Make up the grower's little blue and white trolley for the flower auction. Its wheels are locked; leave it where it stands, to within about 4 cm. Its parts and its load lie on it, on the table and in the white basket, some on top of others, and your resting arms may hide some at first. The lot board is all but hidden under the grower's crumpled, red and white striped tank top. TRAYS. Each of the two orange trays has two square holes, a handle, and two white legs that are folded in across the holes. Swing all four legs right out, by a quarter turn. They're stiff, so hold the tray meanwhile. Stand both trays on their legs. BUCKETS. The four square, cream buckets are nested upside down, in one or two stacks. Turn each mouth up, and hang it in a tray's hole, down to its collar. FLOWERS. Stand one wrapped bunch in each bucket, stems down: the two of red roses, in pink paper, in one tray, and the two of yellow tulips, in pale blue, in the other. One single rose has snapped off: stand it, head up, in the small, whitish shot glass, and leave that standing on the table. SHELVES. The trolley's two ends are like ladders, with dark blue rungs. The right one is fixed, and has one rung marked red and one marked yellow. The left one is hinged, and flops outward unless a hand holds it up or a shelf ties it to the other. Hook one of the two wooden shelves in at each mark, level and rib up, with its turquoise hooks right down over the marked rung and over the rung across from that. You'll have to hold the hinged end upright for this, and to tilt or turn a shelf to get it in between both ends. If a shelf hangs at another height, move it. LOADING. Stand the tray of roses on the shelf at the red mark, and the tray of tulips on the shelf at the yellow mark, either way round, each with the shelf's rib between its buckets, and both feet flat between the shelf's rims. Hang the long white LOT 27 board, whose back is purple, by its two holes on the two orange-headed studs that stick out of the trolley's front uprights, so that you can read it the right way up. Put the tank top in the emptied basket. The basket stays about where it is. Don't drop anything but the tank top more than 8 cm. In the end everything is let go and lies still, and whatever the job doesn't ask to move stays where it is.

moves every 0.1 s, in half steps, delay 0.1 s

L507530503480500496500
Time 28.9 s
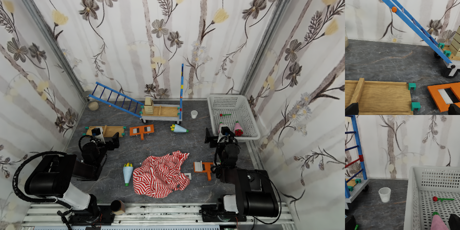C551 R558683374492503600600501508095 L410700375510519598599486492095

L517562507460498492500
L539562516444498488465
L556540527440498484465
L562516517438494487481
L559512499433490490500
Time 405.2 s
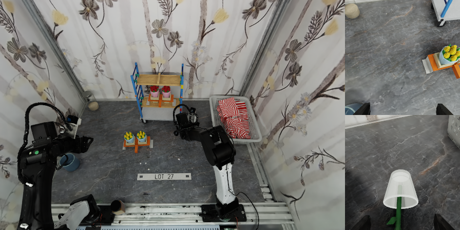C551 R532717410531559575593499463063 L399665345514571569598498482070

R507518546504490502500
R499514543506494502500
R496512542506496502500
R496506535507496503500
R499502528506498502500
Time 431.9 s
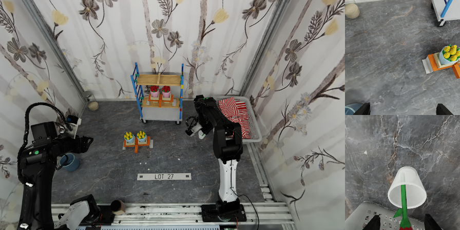C551 R547709387519598505454504589043 L399665345514571569598498482070

R499488502504500502522
R499488502504500502522
R500484500502500501513
R502482496
R502468490498500499500
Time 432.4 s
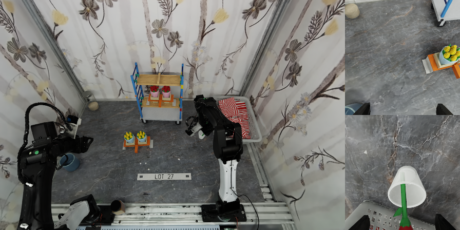C551 R547709387519598506454504589065 L399665345514571569598498482070

R502454484
R503434473
R501422461
R499430465500500500500
R497442475502500501500
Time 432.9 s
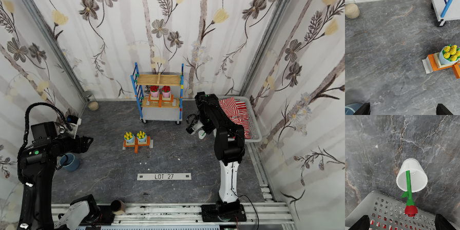C551 R547700385519598507454503589065 L399665345514571569598498482070

R496470483
R498488490
R497496492
R496498494
R497498497
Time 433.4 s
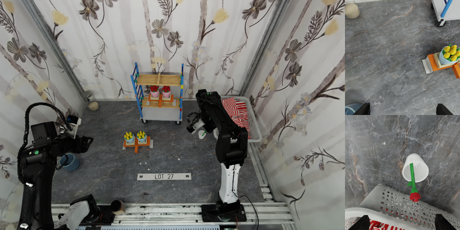C551 R547694383519598508454502589065 L399665345514571569598498482070

R497498497
R497498497
hold
hold
hold
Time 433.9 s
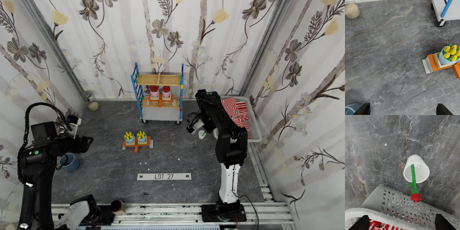C551 R547694382519598507454502589065 L399665345514571569598498482070

hold
R498500516513516499500
R494502530527530498500
R487506538544554499500
R483510536556572500500
R480512533563584504500
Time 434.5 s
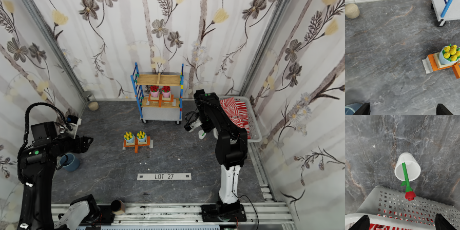C551 R545695384521597515467493594065 L399665345514571569598498482070

R481508535570590509500
R483504536573592517500
R484502532577592523500
R486498529578592530500
R485496526582592536500
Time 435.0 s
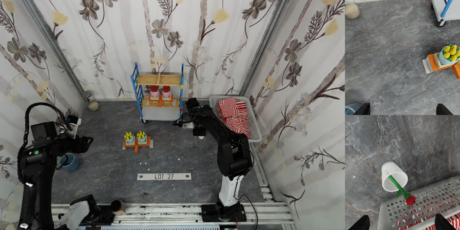C551 R541697384529589534515460590065 L399665345514571569598498482070

R485492522584590543500
R486488518586588549500
R488484514587586556500
R488480514589584561500
R489482511590582570500
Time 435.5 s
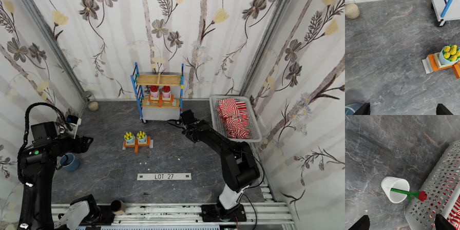C551 R537699380533578554563440549065 L399665345514571569598498482070

R488484508592580575500
R494498500593578584500
R496508494593576588500
R504518484589568589500
R508518482586562590500
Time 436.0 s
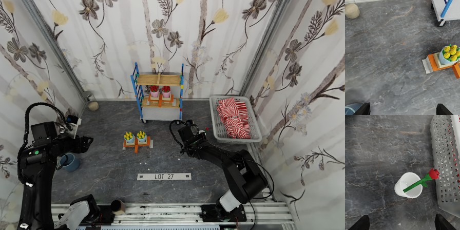C551 R536706373532564570592462492065 L399665345514571569598498482070

R517516507569546570500
R525514534552534552500
R524506547535524530500
R529516536520516515500
R518512520512508507500
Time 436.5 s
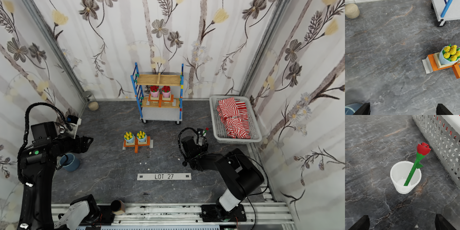C551 R539714372532554578594495465065 L399665345514571569598498482070

R510506513511506505500
R506504507509504504500
R507506505507504503500
R507504505507504503500
R507506505507504503500
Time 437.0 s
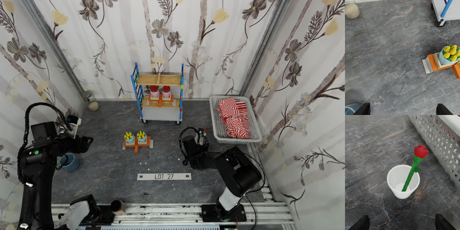C551 R540714374533553579593497463065 L399665345514571569598498482070

R507504505506504502500
R507500505506502502500
R504492506506502502500
R503494503
R499496502
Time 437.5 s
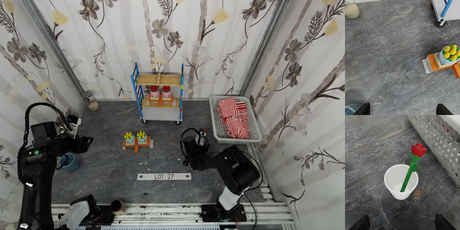C551 R541715374533551579593499462065 L399665345514571569598498482070

hold
hold
hold
R503502514502500501500
R504504528504498502500
R511512548
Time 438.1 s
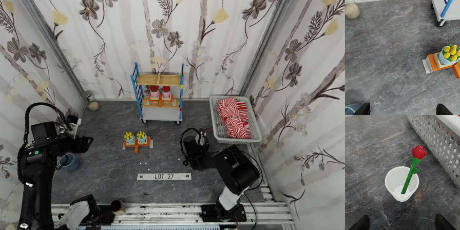C551 R541715375533551580592500462065 L399665345514571569598498482070

R509516562504494502500
R504514569506492502500
R498510566505492504500
R493506558505492504500
R492504551503492503500
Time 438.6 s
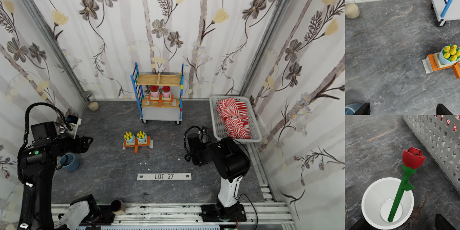C551 R547722382536551578591498459065 L399665345514571569598498482070

R491500537504492502500
R489498526504492502500
R487494521503492503500
R486492518503494503500
R487492516501494503500
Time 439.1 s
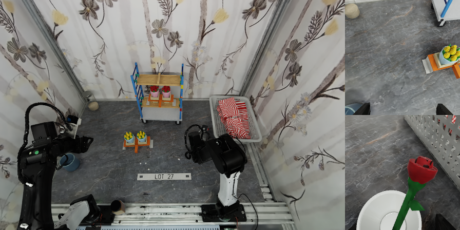C551 R548723386536551578591498460065 L399665345514571569598498482070

R487492516501494503500
R487492516501494503500
R488494512
R493500506
R497504501
